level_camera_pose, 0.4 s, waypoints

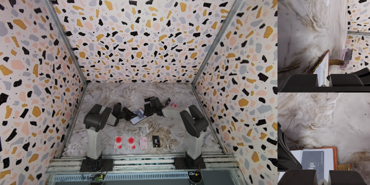R 71 863 498, -59 69 42, 77 33 54, 0. L 2 859 486, 76 41 50, 33 -91 24, 0. Camera 883, 2 75 66, 100 -3 0
R518716375441569542577533554000 L501715371576541550533409524000

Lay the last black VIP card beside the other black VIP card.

R520718374445572542579531552000 L501713372577539551532408523000
